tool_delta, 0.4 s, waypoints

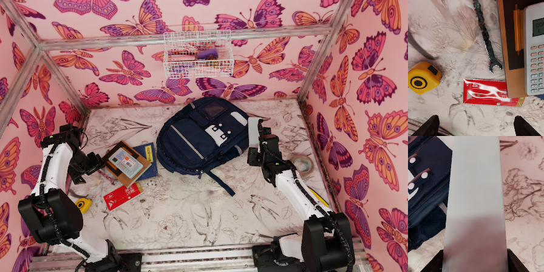R 195 853 467, -5 74 67, 99 11 -5, 61. L -452 846 376, 0 100 0, 79 0 61, 76. Camera 983, -2 84 54, 100 3 0

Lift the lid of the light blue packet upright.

R458450470505497493497 L500500500500500500501
